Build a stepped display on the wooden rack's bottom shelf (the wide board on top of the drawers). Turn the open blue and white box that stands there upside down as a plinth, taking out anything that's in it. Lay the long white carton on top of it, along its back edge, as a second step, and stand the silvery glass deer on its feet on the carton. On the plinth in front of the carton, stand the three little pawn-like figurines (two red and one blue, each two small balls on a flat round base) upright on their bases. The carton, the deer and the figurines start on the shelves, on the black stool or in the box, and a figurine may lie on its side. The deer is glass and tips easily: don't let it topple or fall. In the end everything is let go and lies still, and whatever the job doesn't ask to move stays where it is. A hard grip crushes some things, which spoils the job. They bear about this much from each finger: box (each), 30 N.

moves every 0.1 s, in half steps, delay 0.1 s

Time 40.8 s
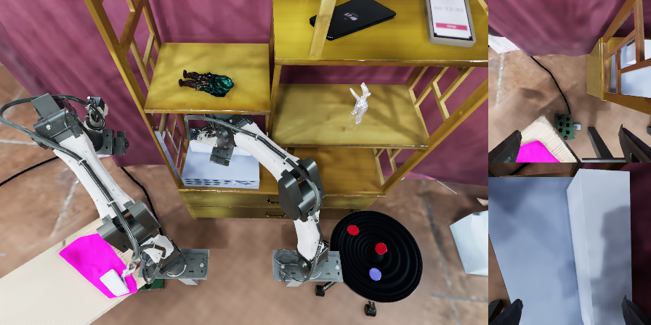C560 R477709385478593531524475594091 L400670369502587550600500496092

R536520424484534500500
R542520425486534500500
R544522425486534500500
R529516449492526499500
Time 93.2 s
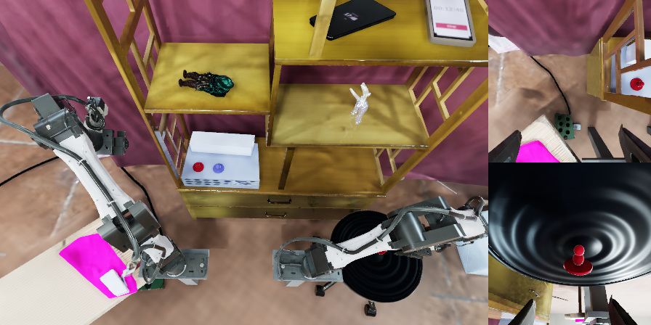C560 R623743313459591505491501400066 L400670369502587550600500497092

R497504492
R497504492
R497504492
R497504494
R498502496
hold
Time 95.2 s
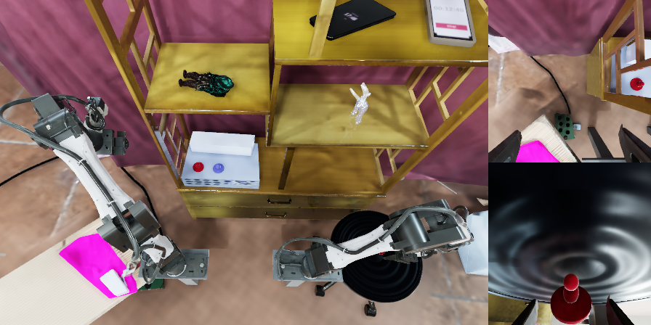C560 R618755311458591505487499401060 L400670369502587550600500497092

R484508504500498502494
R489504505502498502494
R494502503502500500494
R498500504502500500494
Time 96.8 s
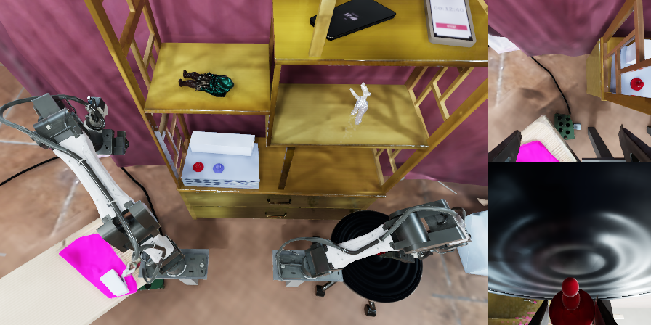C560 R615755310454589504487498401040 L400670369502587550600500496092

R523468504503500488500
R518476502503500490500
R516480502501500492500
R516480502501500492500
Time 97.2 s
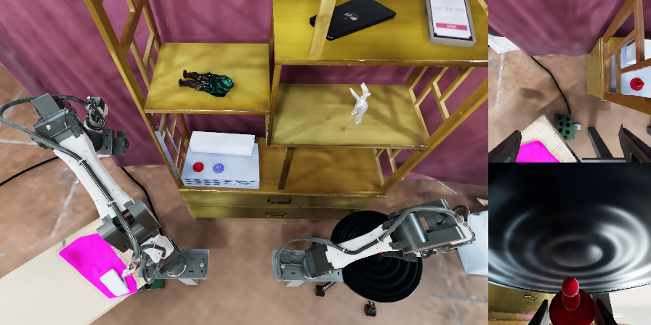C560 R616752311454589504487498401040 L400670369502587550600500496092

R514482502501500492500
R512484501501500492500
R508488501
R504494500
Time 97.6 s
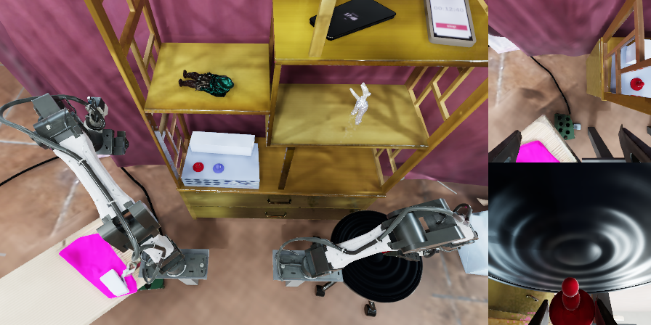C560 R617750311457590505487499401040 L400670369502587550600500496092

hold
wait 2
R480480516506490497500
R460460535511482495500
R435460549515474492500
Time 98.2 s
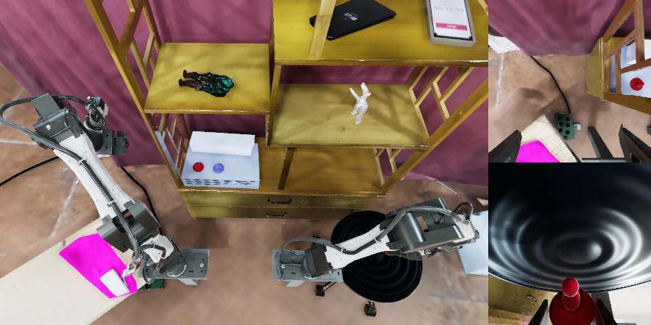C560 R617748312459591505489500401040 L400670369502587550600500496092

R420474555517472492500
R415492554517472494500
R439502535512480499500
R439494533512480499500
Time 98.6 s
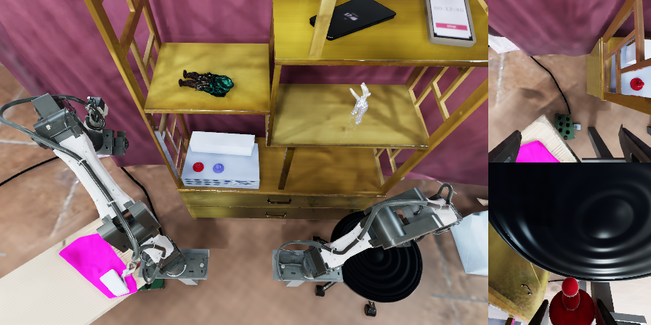C560 R607741320465594505504507400040 L400670369502587550600500497092

R433490533514478496500
R420482543517474494500
R441488533514480496500
R441490531514480496500
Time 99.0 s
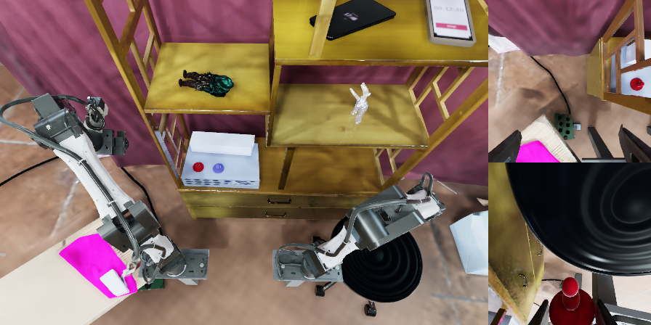C560 R597737325470595507516512402040 L400670369502587550600500497092

R433492530514476496500
R423488533515474494500
R423484533517470492500
R419486531517468492500
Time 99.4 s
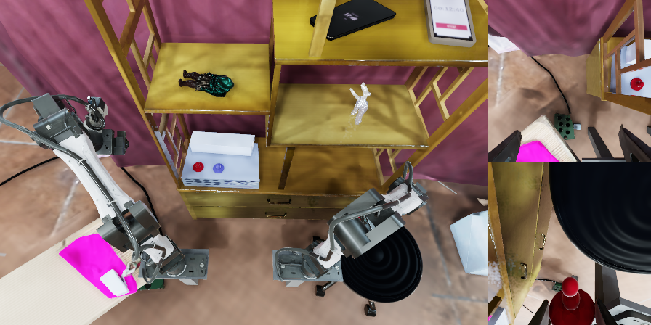C560 R588733331475596510530517406040 L400670369502587550600500497092

R430494526513474494500
R430496524515472494500
R424496524515468492500
R437500517512476497500
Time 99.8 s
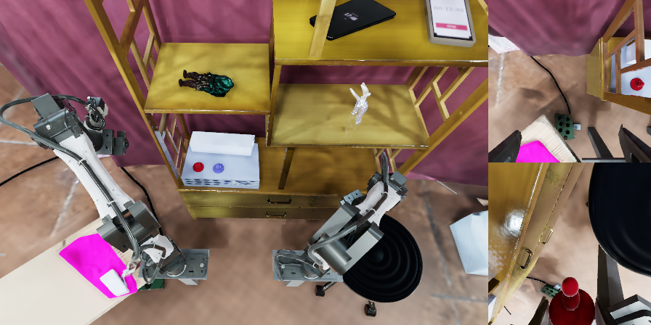C560 R577728335481597515548522415040 L400670369502587550600500497092

R439500517512476497500
R431502516511472495500
R419498517517464492500
R419496517519464492500
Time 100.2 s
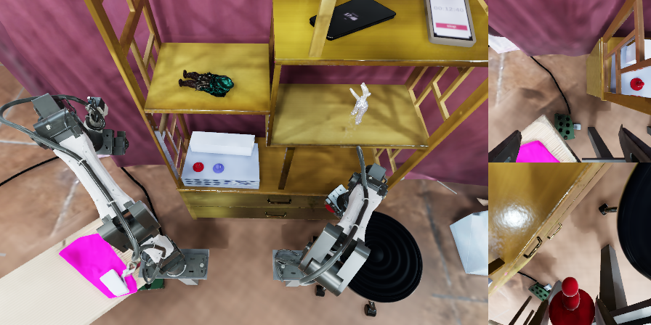C560 R566725339485597521564526428040 L400670369502587550600500497092

R423498512517464494500
R422502509515464494500
R424502504518464496500
R426502502518464496500
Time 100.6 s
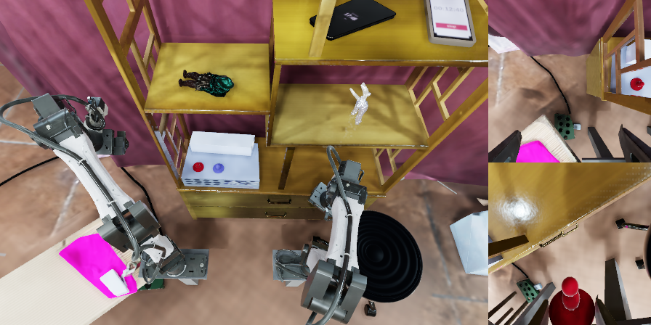C560 R553721342485593532581530450040 L400670369502587550600500497092

R427502498518466496500
R429504496517466494500
R431508492517466494500
R435510491515466494500
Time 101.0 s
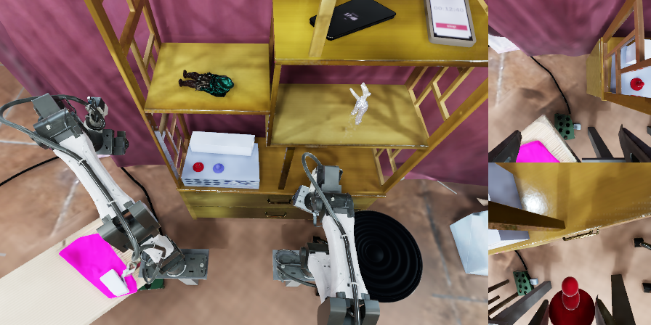C560 R539717343478588543591534477040 L400670369502587550600500497092

R434514489516468496500
R434516487518468496500
R433526491517468492500
R432532501519470490500
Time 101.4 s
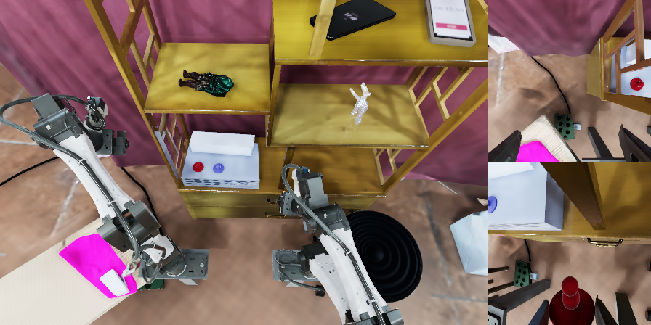C560 R526714341467580551593535505040 L400670369502587550600500497092

R438536523521480488500
R448538540521486486500
R463540544516494482500
R467540550514496482500
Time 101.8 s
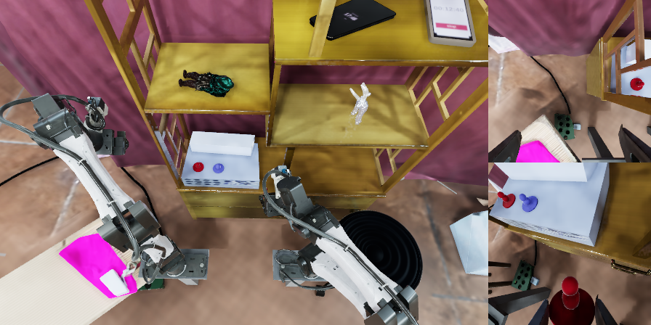C560 R512714346458570558591532526040 L400670369502587550600500497092

R466532558518494484500
R465530562522492483500
R480536538512494483500
R482538538512494481500
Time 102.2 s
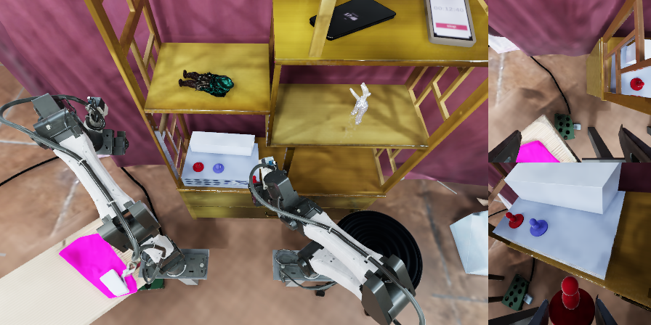C560 R504714356458563565591527533040 L400670369502587550600500497092

R473528551518494484500
R465528564522492483500
R480532540514494484500
R482532540514494484500
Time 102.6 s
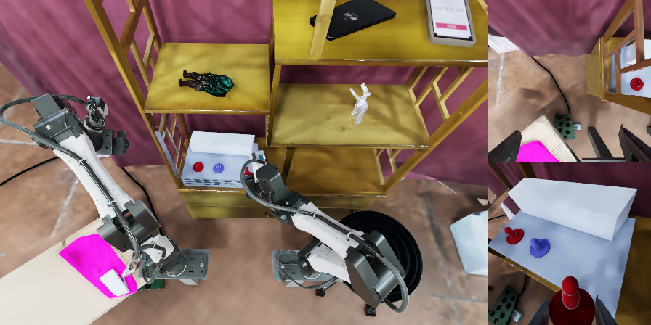C560 R498714365457556571590520539040 L400670369502587550600500497092

R481526546519494486500
R481536546516496484500
R490534533510498485500
R495534527507500487500
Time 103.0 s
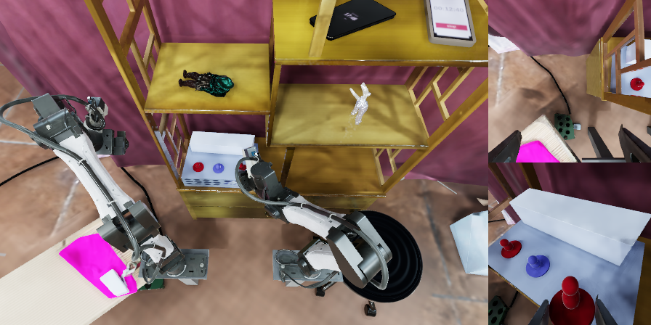C560 R494715373456549575589513544040 L400670369502587550600500497092

R497534525507500489500
R497536525505500491500
R500536520503500492500
R504534514501500492500
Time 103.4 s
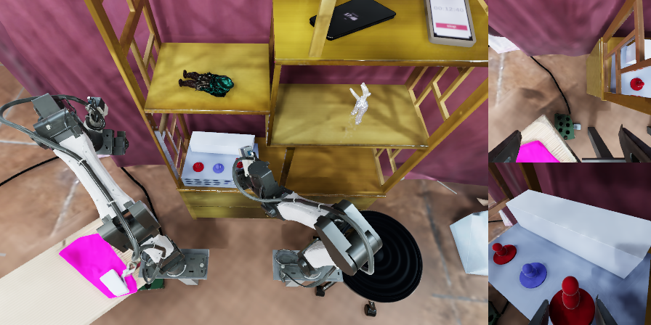C560 R491717376456545577589510545040 L400670369502587550600500497092

R505536510499502492500
R505538510499502492500
R507544509497502492500
R509542507497502492500
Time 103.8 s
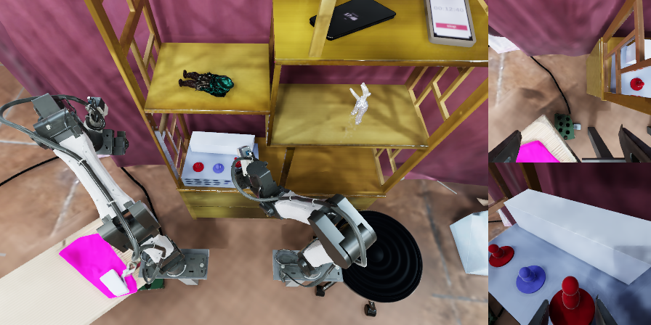C560 R490719378455544578588509546040 L400670369502587550600500497092

R510536503495502492500
R512532501495502492500
R512530501497502492500
R512530501497502492500
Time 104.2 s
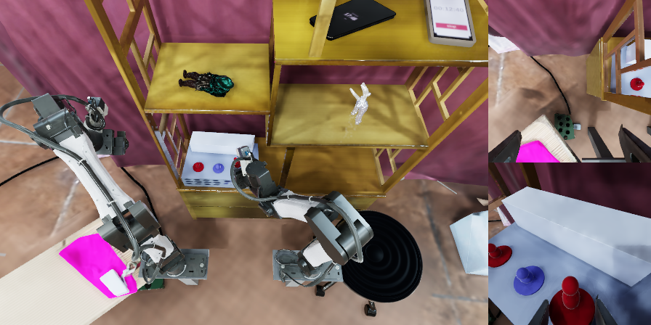C560 R490720378455544578588508546040 L400670369502587550600500497092

R512530501495502494500
R514528500495504494500
R512520499
R508512499
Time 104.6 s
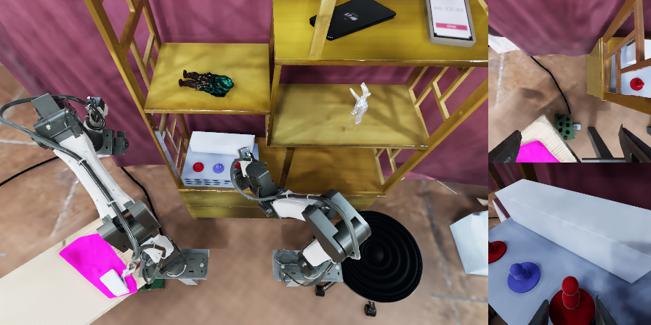C560 R490723378456546577589507546040 L400670369502587550600500497092

R504504500
R502502502
hold
hold
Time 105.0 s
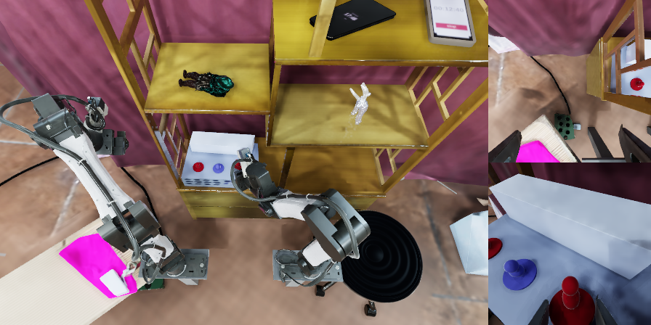C560 R491724378458547577589506545040 L400670369502587550600500497092

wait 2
R500500500500500500526
R500500500500500500526
R500500500500500500513
hold
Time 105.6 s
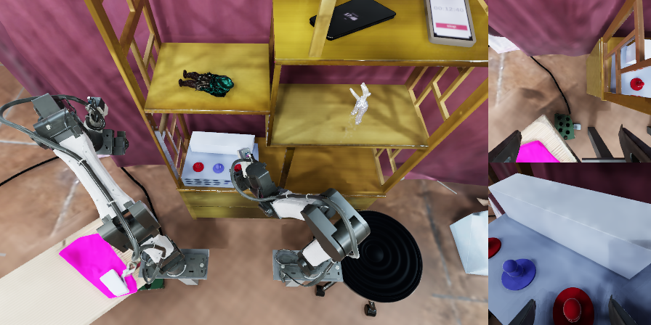C560 R491724378458547577589506545065 L400670369502587550600500497092

hold
hold
R505486491
R508472483
R516444466504498500500
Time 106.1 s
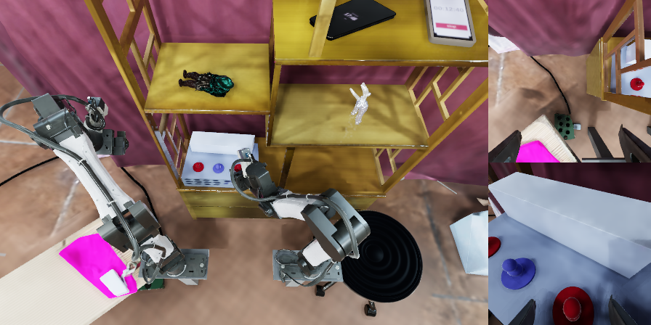C560 R492724378458548577589506545065 L400670369502587550600500497092

R517418454510496501500
R523404433516494500500
R527404419522490498500
R543410411526490495500
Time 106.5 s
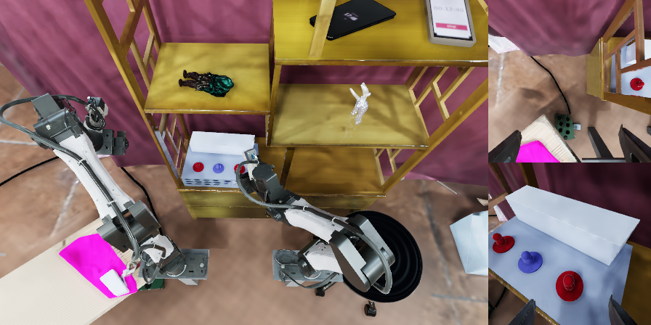C560 R497713370458546578589504545065 L400670369502587550600500497092

R555414413530492495500
R573416432534500496500
R585416450536508498500
R596418473534518498500
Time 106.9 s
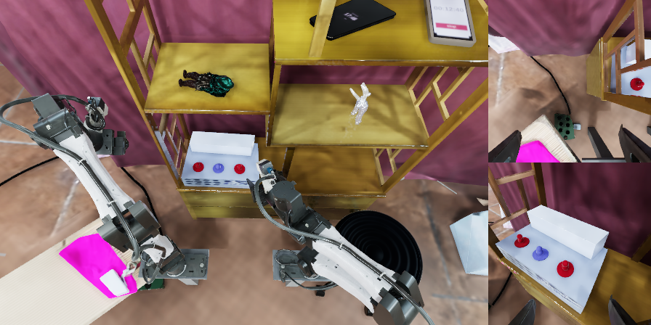C560 R508697356457533584588496547065 L400670369502587550600500497092

R604418493532526500500
R603414501530528501500
R597402499532528502500
R586386497532524500500
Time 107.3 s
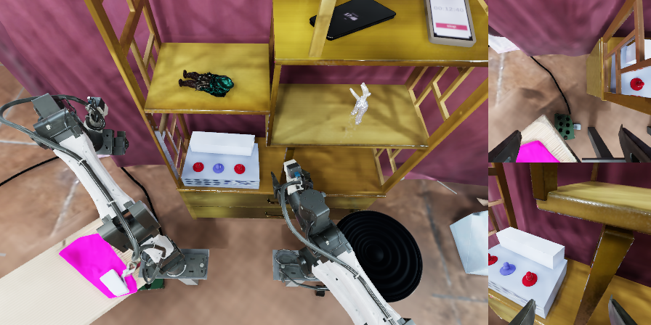C560 R527686356475517595596490527065 L400670369502587550600500497092

R580376495534522500500
R575374502532518498500
R571376508530516497500
R569386523521510494500
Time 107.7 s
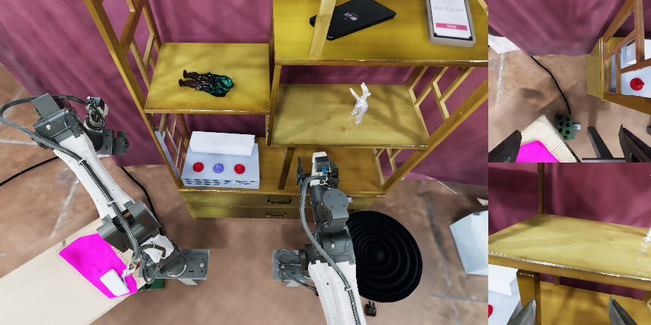C560 R546670358498501600599488502065 L400670369502587550600500497092

R566400533515506492500
R556420534511498493500
R543436529510492495500
R533444523508490495500
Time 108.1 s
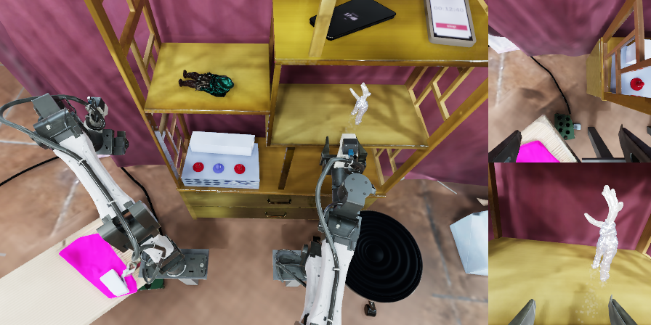C560 R563657364512494599598486487065 L400670369502587550600500497092

R516450514508488495500
R509456513508490495500
R508460515508490497500
R510462515506492497500
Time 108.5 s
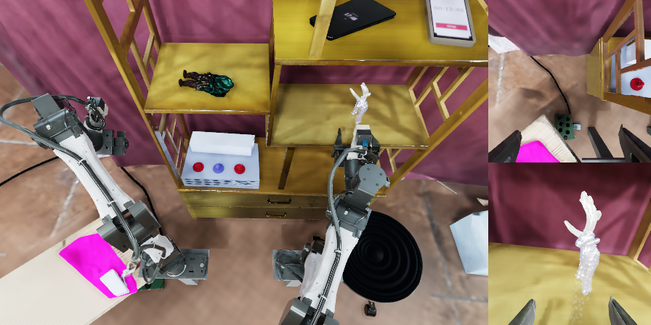C560 R570655368513493599598484486065 L400670369502587550600500497092

R507464513506494497500
R501462508508494497500
R499460506508494497500
R500462504508494497500
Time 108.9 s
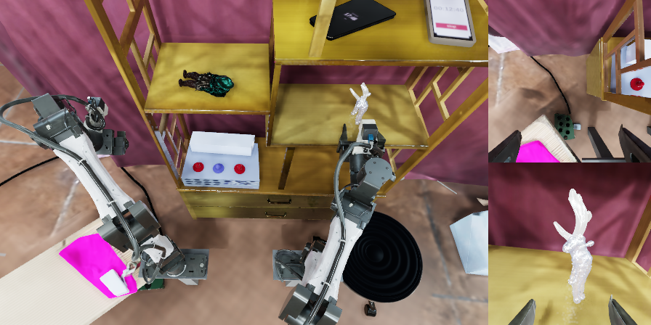C560 R574654371513494599598484486065 L400670369502587550600500497092

R500462504508496497500
R500462504508496497500
R498462504508496497500
R494462501508494497500
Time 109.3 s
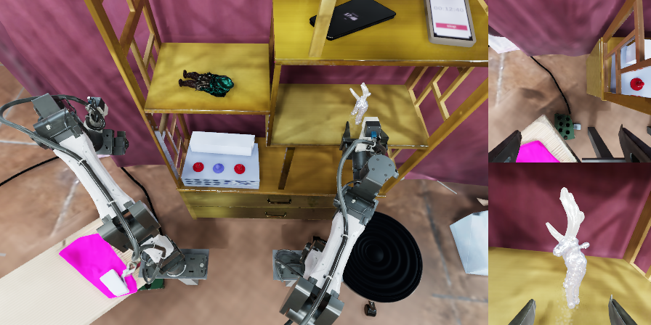C560 R576654373514494599598484485065 L400670369502587550600500497092

R490462497508494497500
R487462495508494497500
R487462493508494497500
R487462493508494497500
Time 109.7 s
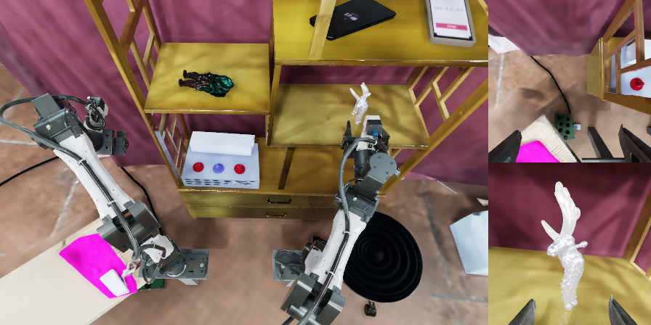C560 R577655374514495599598485486065 L400670369502587550600500497092

R487462493508494497500
R489470495506496497500
R492482497
R496492496
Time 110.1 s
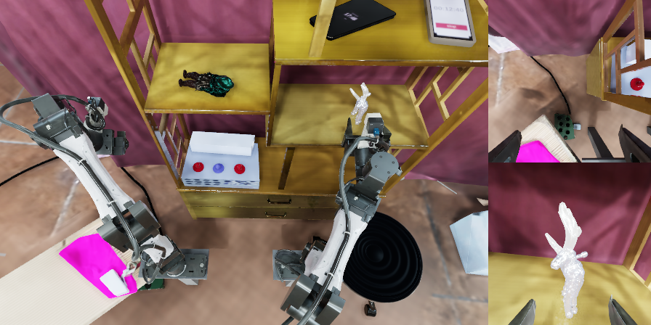C560 R576651374512491599598484487065 L400670369502587550600500497092

R496498498
hold
hold
hold
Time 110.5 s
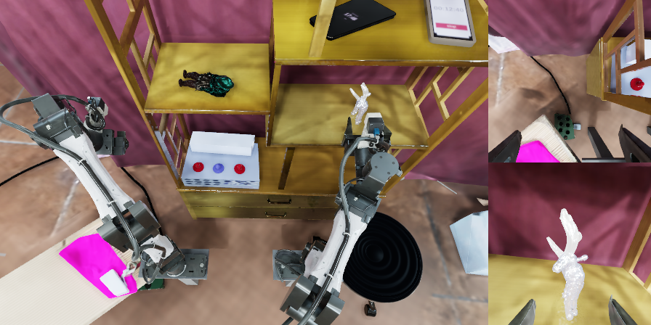C560 R576650373512490599598483487065 L400670369502587550600500497092

R505506530
R512508557
R515508563500504500500
R519518560496506502500
R516512553498508500500
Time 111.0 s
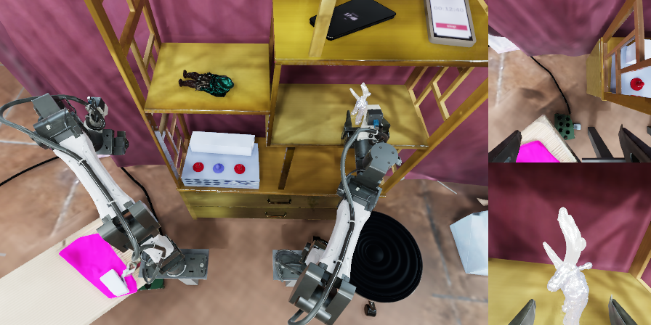C560 R577651381510492599598484489065 L400670369502587550600500497092

R512498535502508498500
R511500527502506498500
R511500523502506496500
R506500521
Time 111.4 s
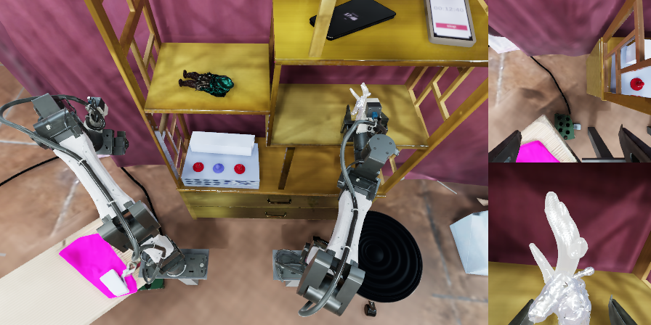C560 R578652387512492599598485487065 L400670369502587550600500497092

R504502518
R503500512502502496495
R503498510502502496495
R501498508502502496494
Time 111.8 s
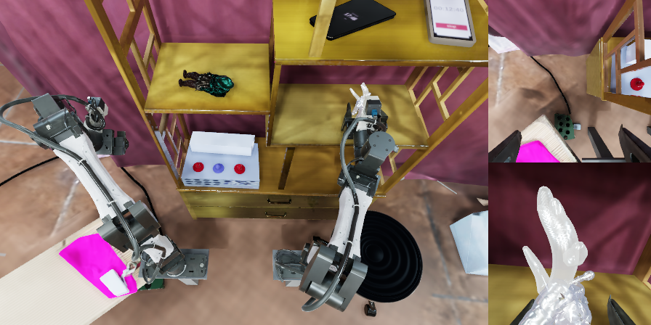C560 R579652388512492599598485487062 L400670369502587550600500497092

R501500506502502498494
R501500506502502498494
R501500506500502496494
R501504506498502498494
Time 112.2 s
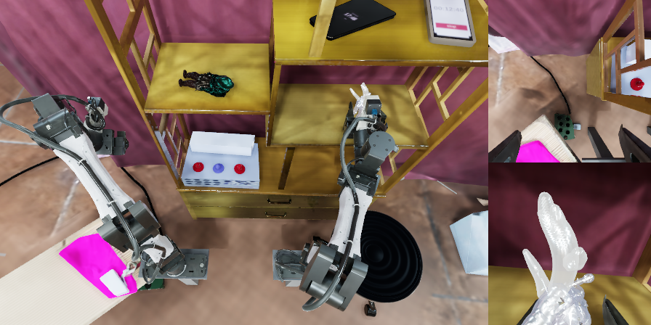C560 R579652389512491599598485487053 L400670369502587550600500497092

R500502504500502498494
R502500502500502498494
R502500500500502500494
R500500500500500500494
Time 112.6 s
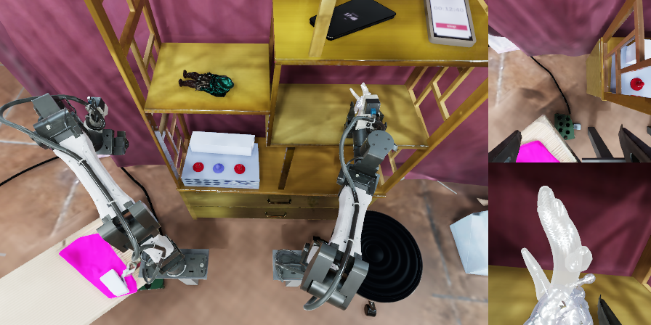C560 R579652389513491599598484486044 L400670369502587550600500497092

R500500500500500500494
R498500500500500500494
R498500500500500500494
R500500500500500500494
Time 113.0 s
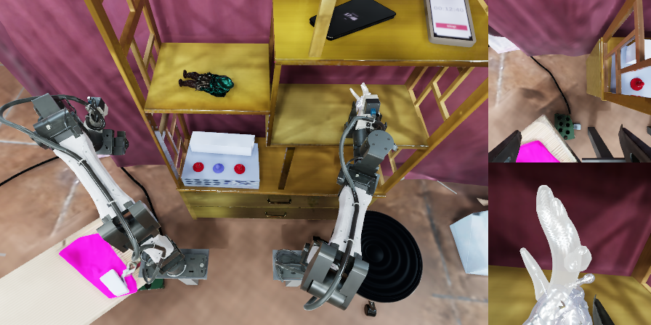C560 R579652389513491599598484485035 L400670369502587550600500497092

R500500500500500500494
R500500500500500500494
R500500500500500500494
R500500500500500500494
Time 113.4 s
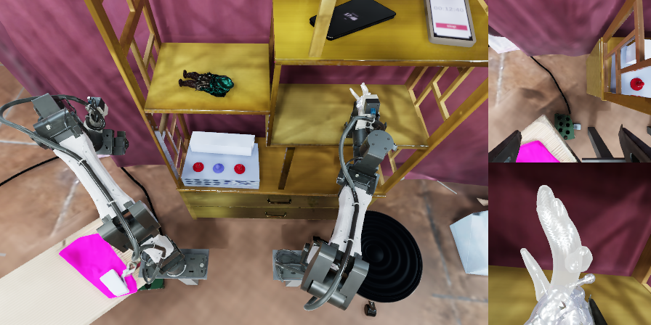C560 R579652389513491599598484485027 L400670369502587550600500497092

R500500500500500500495
R500500500500500500495
R500496500500500500507
R500490500
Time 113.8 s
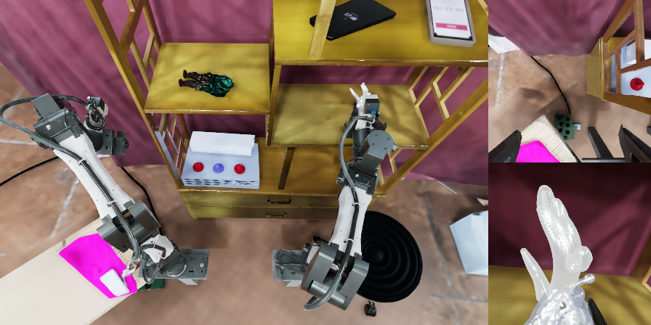C560 R579652389513491599598484485027 L400670369502587550600500497092

R500472500
R500456498
R500460498
R500474498
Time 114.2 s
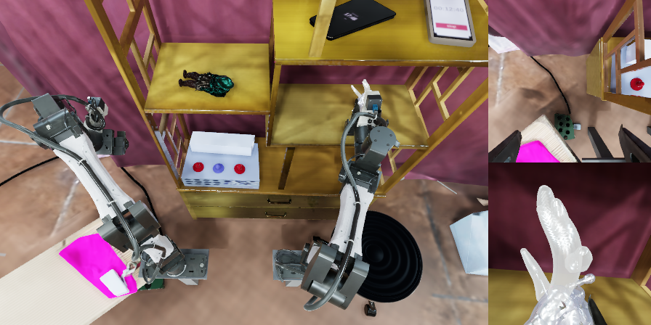C560 R579649390513492599598484486027 L400670369502587550600500497092

R500492498
hold
R500496498
R500494498
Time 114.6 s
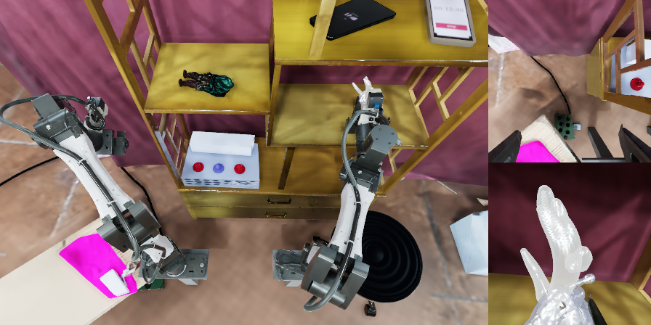C560 R579647389513491599598484485027 L400670369502587550600500497092

R500494498
R500496498
hold
hold
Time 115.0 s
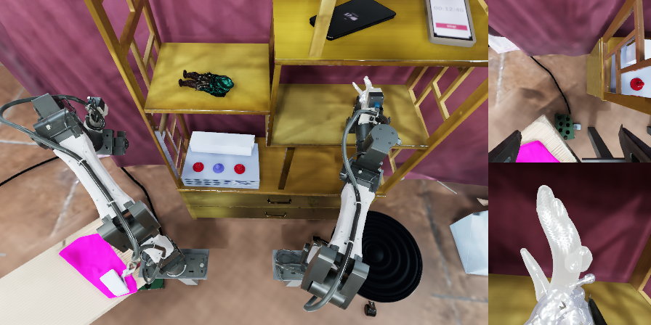C560 R579647389513491599598484485027 L400670369502587550600500497092

hold
R473496489502492500500
R443492478506482499500
R426488470508478499500
R415500463506474499500
R414518465502472502500
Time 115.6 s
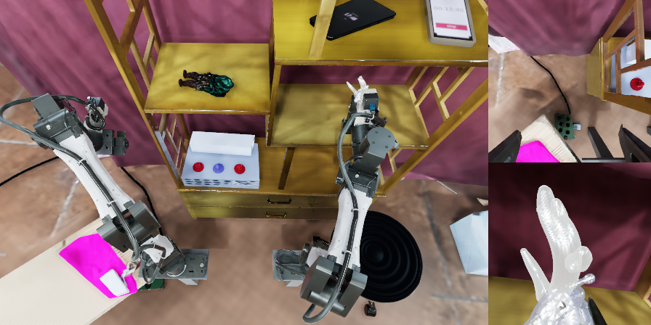C560 R572642386507486599598482490027 L400670369502587550600500497092

R420530471498472502500
R420534469498470504500
R418534467498470504500
R422534466498470504500
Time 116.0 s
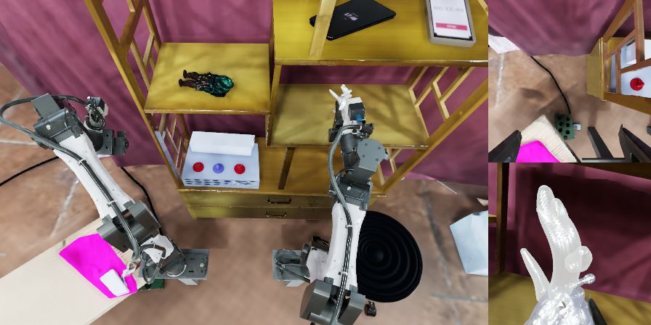C560 R559641379494482598598480502027 L400670369502587550600500497092

R422534464498470504500
R423538462496468504500
R426540464496470502500
R427542462496470502500
